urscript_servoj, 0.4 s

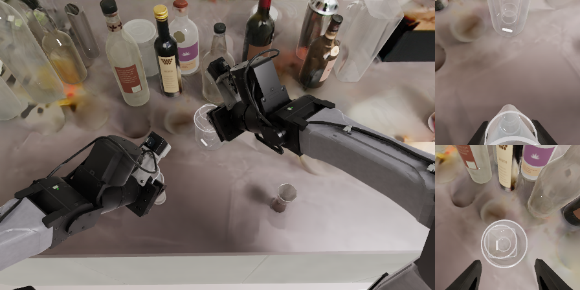R joints 35 99 75 -20 1 -2, 396 -33 158, 59 40 -70, 58 -81 2, 61. L joints -38 71 41 -22 0 -1, 259 115 98, 48 -36 -80, -60 -80 0, 46. Camera 3 3 702, 49 -4 -87, -3 -100 3
servoj([0.6043, 1.7227, 1.3005, -0.3439, 0.0138, -0.0377]) # right
rq_move(87) # right
servoj([-0.6605, 1.2449, 0.7082, -0.3752, -0.0004, -0.0166]) # left
rq_move(127) # left

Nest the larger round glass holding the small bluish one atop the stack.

servoj([0.5297, 1.4361, 1.1180, -0.4741, -0.0368, -0.0783]) # right
rq_move(85) # right
servoj([-0.6565, 1.2480, 0.8821, -0.5522, 0.0028, -0.0136]) # left
rq_move(253) # left
